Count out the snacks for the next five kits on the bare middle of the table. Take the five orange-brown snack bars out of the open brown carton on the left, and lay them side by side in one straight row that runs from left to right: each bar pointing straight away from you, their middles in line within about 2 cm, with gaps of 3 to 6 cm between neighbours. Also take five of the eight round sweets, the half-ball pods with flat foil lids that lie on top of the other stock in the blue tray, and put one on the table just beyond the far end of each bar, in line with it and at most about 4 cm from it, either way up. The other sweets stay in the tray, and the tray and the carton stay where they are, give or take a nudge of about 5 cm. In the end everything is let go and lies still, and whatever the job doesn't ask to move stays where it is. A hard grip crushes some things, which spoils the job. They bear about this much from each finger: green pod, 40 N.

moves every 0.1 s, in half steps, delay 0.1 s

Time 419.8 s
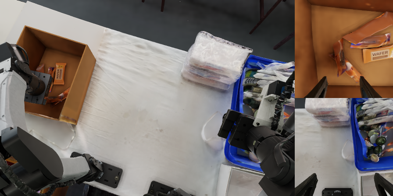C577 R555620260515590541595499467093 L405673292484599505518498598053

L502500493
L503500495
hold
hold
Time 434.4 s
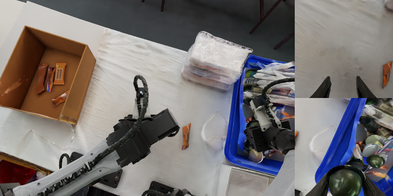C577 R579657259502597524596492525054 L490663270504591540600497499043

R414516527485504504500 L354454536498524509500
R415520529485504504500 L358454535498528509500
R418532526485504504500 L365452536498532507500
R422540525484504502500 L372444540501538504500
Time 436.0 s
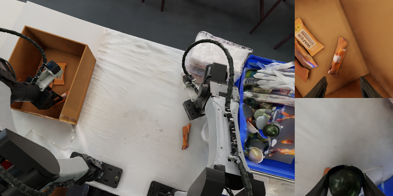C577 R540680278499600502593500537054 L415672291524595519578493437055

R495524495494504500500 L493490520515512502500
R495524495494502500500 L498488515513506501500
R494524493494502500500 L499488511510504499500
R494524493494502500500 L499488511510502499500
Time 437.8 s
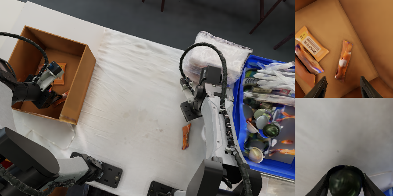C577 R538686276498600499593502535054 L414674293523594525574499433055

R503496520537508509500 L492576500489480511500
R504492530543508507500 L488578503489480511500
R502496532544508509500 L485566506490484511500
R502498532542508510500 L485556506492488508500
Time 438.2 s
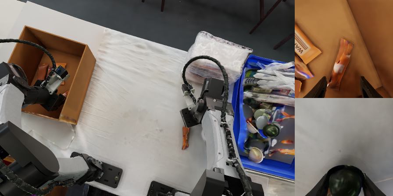C577 R538690274494599510595502532054 L415684292520595522579498439055

R503500534537506509500 L487548506496492507500
R503498536535506505500 L488544503495496505500
R503500536528504503500 L492542500495498503500
R505502534523502500500 L494538500495498503500
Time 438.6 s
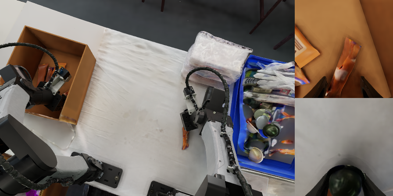C577 R538694274491597521596503529054 L414690293517596523581499442055

R506496531518502499500 L495530497495498503500
R504494524515502500500 L495522497495498503500
R503494518511502501520 L495518497493498504495
R502494514509500502520 L497518495492498502495
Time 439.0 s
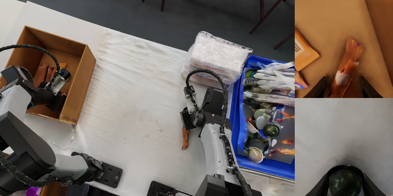C577 R538694276491596527596501528057 L414692294516596524581501442054

R503494512507500502512 L498518494492498502492
R503496510506500500500 L498518494492498502492
R503496510 L498514494494500502492
R500496508 L499510496496500501492
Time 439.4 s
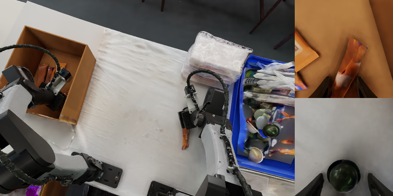C577 R538694277491595529596501528073 L413693293515596522582500442044

R499496504 L499504496498500501492
R501496502 L501504498498500501492
L501504498498500499492
L501504498498500499492
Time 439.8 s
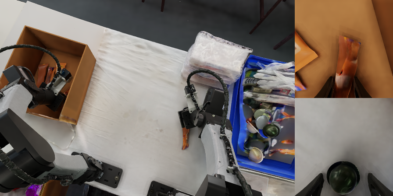C577 R538694278490595530596501528073 L413693293515597521582500443034

L501504498498500499492
L501504498498500499492
L501504498498500499495
L501504498498500499506
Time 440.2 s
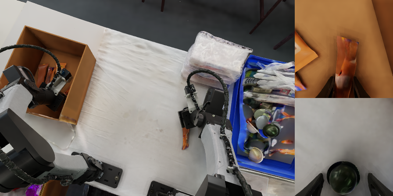C577 R538694278490595530596501528073 L413693293515597521582500443032

R500470500 L501486498
R500440500 L501470498
R501416502 L501442498
R502406506 L499412502
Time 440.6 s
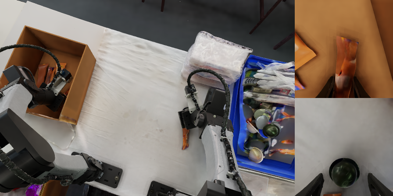C577 R538690278491595531596500528073 L413693292516597519582498443032

R499440496 L497406505
R496476486492500502500 L501410502
R495498483490500503500 L505438497
R497500490492500502500 L507460494
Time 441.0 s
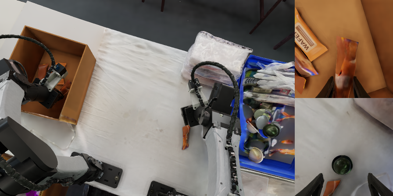C577 R539680279491594533596499528073 L412683294515597519582499443032

R499498496 L503470497
L501472504505500503500
R501496502 L500472506507500502500
R501498504 L498470507507500504500
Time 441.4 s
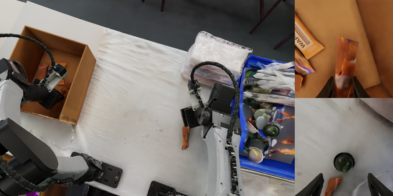C577 R538680278491595530596501528073 L413682292517597517582496443032

L498474507507500502500
L498480507507500502500
L499492504
R500504500
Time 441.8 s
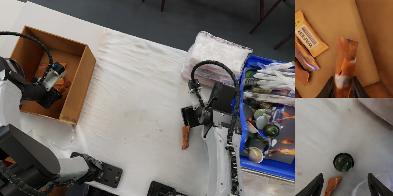C577 R538679278491595530596501528073 L413679293514597520582500443032

hold
hold
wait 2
R509490496502510499500 L502476501
R519480493506520500500 L504450499
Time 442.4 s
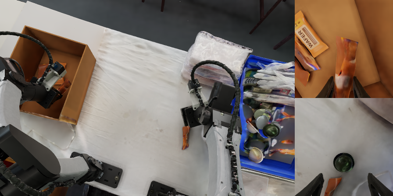C577 R538680278490595530596501528073 L413679293515597520582499443032

R537458484510538499500 L504398499500498500500
R552436476516554498500 L506360498500496500500
R562424467520568497500 L526344487497490497500
R568426461518576499500 L548348471492486494500
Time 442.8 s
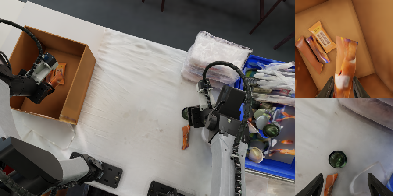C577 R544673277497593537599499511073 L411662296512596525583504444032

R573442456517582502500 L599396443487476491500
R579456454515584502500 L634436427485468490500
R586466459517584502495 L656476415483458490500
R591474460519586501495 L650498419484450494500
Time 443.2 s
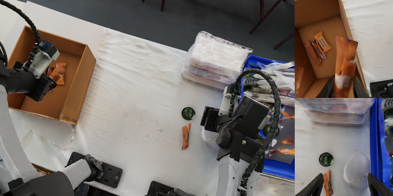C577 R556662272514588545596500472072 L428642291512595528586504449032

R600484463520586499500 L640522428485446498500
R605488468524586496500 L632532436485444500500
R612494470525586493500 L618554444490446503500
R617496473527586493500 L610570454493448504500
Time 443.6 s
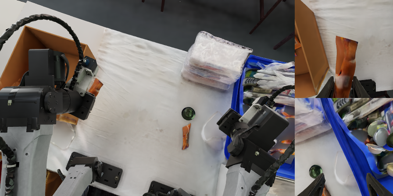C577 R571660266531585542576504435069 L456643278513596523591498459032

R621502474525586493500 L604588464498454507500
R623504474525586493500 L604590477504458507500
R618500475527582491500 L608592486510460506500
R615486480527578487500 L613592491513462503500
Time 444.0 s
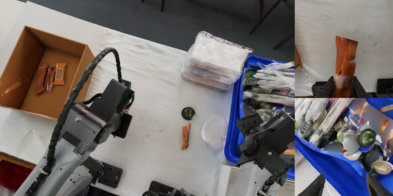C577 R587663260545583532544510411069 L477656265509598516594497466032

R596474487525562485500 L620594493515464500500
R580472491521550484500 L624594492516466498500
R552474494515534486500 L626590492518470497500
R534478497511522487500 L626590492517472495500
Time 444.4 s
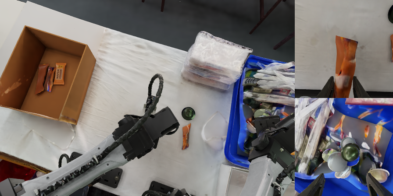C577 R599664258555580524517517403069 L497671258504599515596500473032

R523480500508514490500 L603572498517476495500
R521482501506510490500 L584552507517478493500
R519482501506508490500 L557520520518484491500
R518484499506508490500 L535506524516488492500
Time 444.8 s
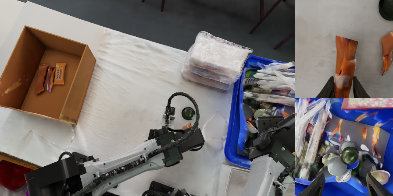C577 R600663258557579523513519403069 L511683253502599516598501479032

R515486500504506491500 L515502525514492496500
R510490499502504493500 L506502521513494501500
R506494498 L503502520513496503500
L503502520513496503500
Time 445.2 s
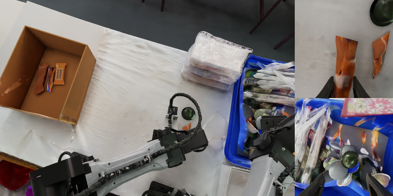C577 R602661258560577522511520403069 L514683253505598518599498483032

L503502518511498503500
L501502512507500502500
L500500506
hold
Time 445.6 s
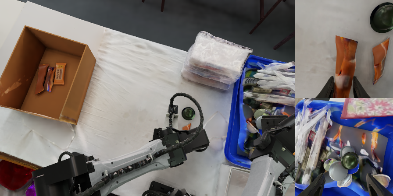C577 R603661258561576522510520403069 L514684256504597523599500484031

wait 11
R498504499
R498504499
R498504499
hold
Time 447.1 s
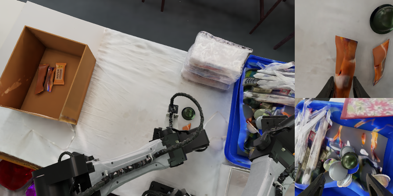C577 R603661258561576522510520403069 L514684256503597524599500484031

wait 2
R504524499504500501500 L499510498
R508546498511500501500 L500518500
R514574498517500502500 L498532501
R524584506521498501500 L496544499
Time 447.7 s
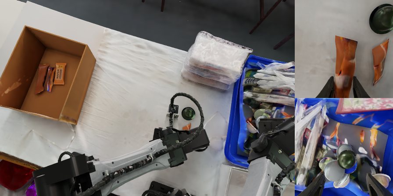C577 R602666256560577522509521403069 L514684256504597523599500484031

R534568520520498497500 L491546498
R539548531515496496500 L494542500
R541524537513496493500 L498532501
R538516533510496491500 L498530501
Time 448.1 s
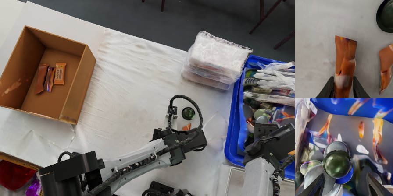C577 R605679255558577526508527404069 L514690256503597523599501484031

R534514528507498494500 L496528499
R531510525505498495500 L494528500
R526504520505498495500 L494522500
R519498518503498495500 L494518500
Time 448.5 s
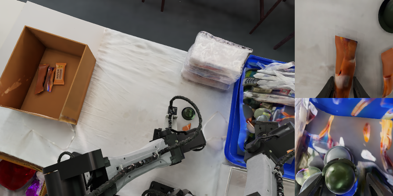C577 R607682257559576528508529405069 L514692256504597523599500484031

R517494516503498495495 L491514498500498500520
R516496514503498495495 L489512499501498502520
R516496514503498497492 L489512497499498502512
R514498513501498498492 L489510499
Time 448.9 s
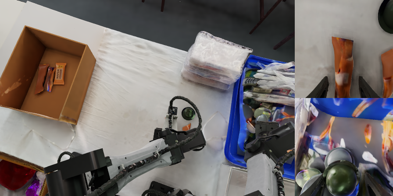C577 R608682258559575529508530405063 L515693256505597523599499484050

R511498511501498498492 L489510499
R508498506499498498492 L493508498
R503500503499498498492 L498504499
R501500502500498500492
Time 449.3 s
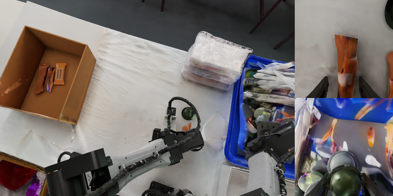C577 R610681259560574530509530405053 L514694256504597523599500484050

R501500502500500500495
R500500500500500500495
R493476498500500500506 L500470500
R488450495 L500442500
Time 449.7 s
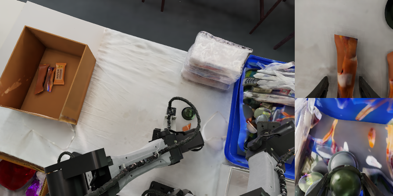C577 R610681259560574530510530405052 L514694256504597523599500484050

R483428490 L500416500
R480412489 L505398503
R481436491 L500424500
R482472488 L491458496
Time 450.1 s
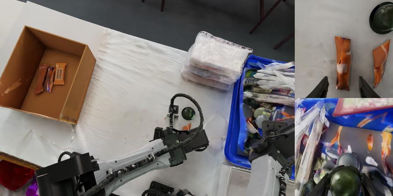C577 R610671259562572531511532406052 L515684256505597523599498484050

R482500486496502507500 L486482495
R484506488496502507500 L489486499
R487500491 L496484499
R490498494 L500484500
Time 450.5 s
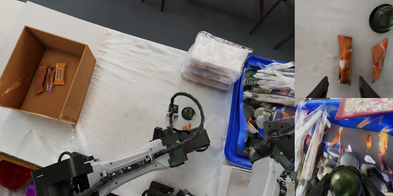C577 R609670258560574530510531405052 L514683256503597523599501484050

R493496496 L502484501
R495492497 L505486503
R498492499 L505490503
R500494500 L502494501
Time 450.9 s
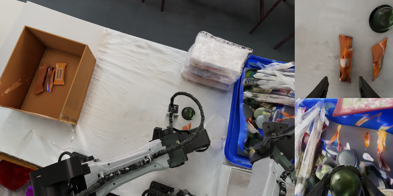C577 R608670258559575530510530405052 L514681256503597523599501484050

hold
hold
hold
R494488502496494499500 L480490511
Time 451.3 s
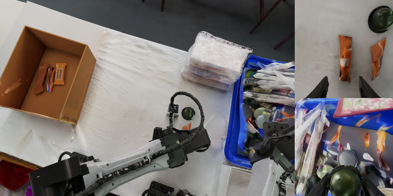C577 R607669257560574530509531405052 L514681256503597523599500484050

R490474503494486500500 L460480521
R471450508488474501500 L420460540502500499500
R454432512484462502500 L384454547503500503500
R419444521480456503500 L359452552503502510500
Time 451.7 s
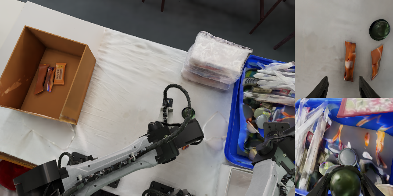C577 R606665258558575531514528405052 L508674261507596525599496488050

R390470523477452508500 L354452551499506513500
R369502522476454511500 L354454549497510513500
R370516518474458511500 L357456546495514514500
R371524513474462511500 L363452546495518512500
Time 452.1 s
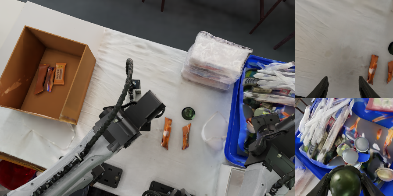C577 R590655264550577538536522409052 L484663273505595529600496495050

R374530508473464509500 L373444550496520507500
R377536505473466507500 L380440554497522505500
R382538506473468507500 L382442554499524502500
R386544507472468505500 L383452558499524502508
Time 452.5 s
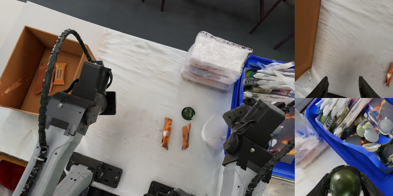C577 R569656270539582542555516418052 L460652283500595530600500500050

R393550510472470505500 L382464562500524500508
R397562511472470505500 L380480569502522499505
R402574513472470505500 L377490574504520499500
R407586516472470505500 L376502578508518498500
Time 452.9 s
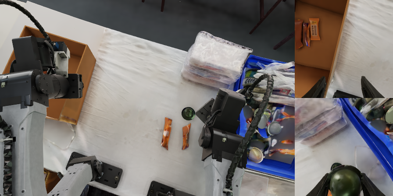C577 R550660275529586541571509430052 L436645292499595530600501501058

R411588517472470505500 L374510585512516497500
R413584525476470502500 L389552581516512498500
R413580531478470504500 L404588577518510499500
R419572532482472503500 L436626562518508499500
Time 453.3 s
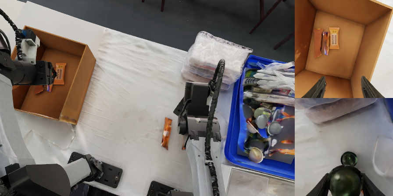C577 R534672279520592533583502444052 L415649302500595531600500501058

R426562532486474504500 L450646554520504499500
R442542532493478504500 L463626549521502501500
R456530528495484503500 L468594550522502505500
R474520519497490503500 L473546548522504505500
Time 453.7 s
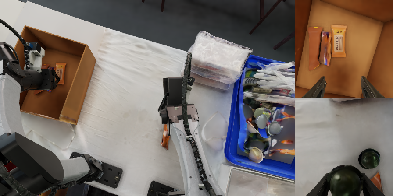C577 R523681282515595528590499456052 L409670304502595533600497502058

R486514510497494503500 L483522538519504503500
R495512503 L491512527513504501500
R496512501 L496514518508504500500
R496512501 L501516510506504498500
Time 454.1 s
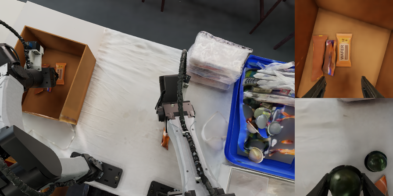C577 R521682284514595529591500458052 L406672308499592539600500502058

R496512501 L501518510506504498500
R498510501 L502516506
R498506501 L501512504
L501504502
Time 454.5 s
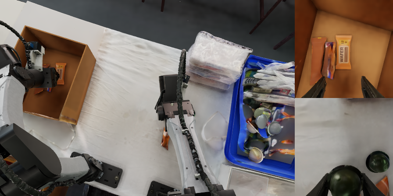C577 R520683284513595527591500459052 L406674309500591541600500500058

L500502500
hold
hold
hold
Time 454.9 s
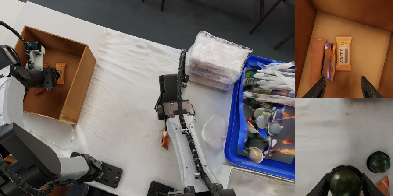C577 R520683284512595527591500459052 L406674310500591542600500500058

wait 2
R502502499 L499512513506500498512
R502504499502500499500 L499522527514500498512
R500506500503500497500 L500542554529500499507
R500510500 L498552577542500501500
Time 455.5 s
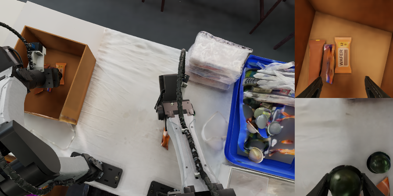C577 R520683285512595528591500459052 L407677311501590544600499499069

R503516495505500497500 L495548590548500502500
R504520491505500495500 L489536600553500505500
R503524487505500495500 L488518596545500505500
R502518493509500494500 L491510585536500505500
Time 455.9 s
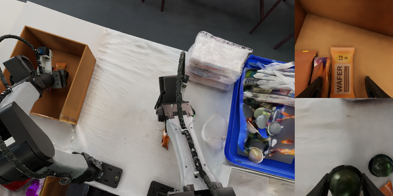C577 R520685285512594530591501459052 L406690319502582557600497500070

R503514497511500493500 L498514563521500503500
R503512497511502493500 L503520545513500501500
R504510499511502493500 L507518527
R504510499511502493500 L510518514
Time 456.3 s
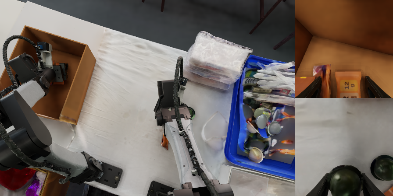C577 R520688285514593533592501460052 L405691328500573568600502499070

R505510497511502493500 L510516499490498494500
R505510497509502494500 L511514487484498494500
R505510497509502494500 L510516475476498494500
R504508499507502496500 L509516464472498495500
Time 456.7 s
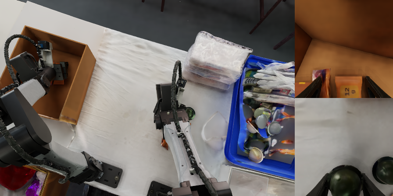C577 R520690285515592536592500460052 L405691329500573568600501499070

R503510495505502497500 L510516458468498496500
R505510495 L508516452464498497500
R504514491 L509516446462498498500
R504516491 L509516442460496498500
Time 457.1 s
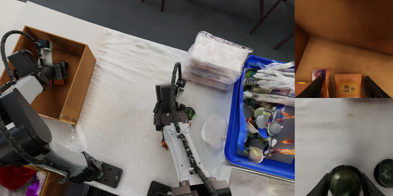C577 R520690286516591539592501460052 L405691328501578563600500498070

R505518488 L509516440458496499500
R505520488 L509516440458496499500
R505518488 L509518442462496498500
R505518488 L508522444467498498500
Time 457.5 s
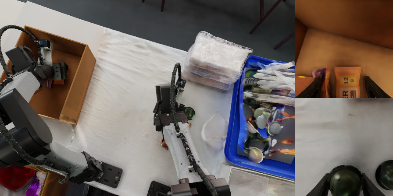C577 R520692286516591540592501460052 L405691325501584554600500498070

R505516488 L510522450473498499500
R505514486 L509522454475496498500
R505512486499502496520 L509520456477496498495
R505510486499502496520 L509520456477496498495
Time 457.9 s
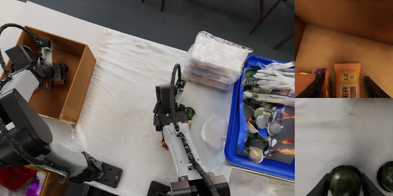C577 R520692286516590540592502460056 L405691324501586551600501498069

R505510486499502496512 L509520456479496497492
R505510486 L510520458478496495492
R503508489 L512520460480496495492
R503502495 L513518463482498494492
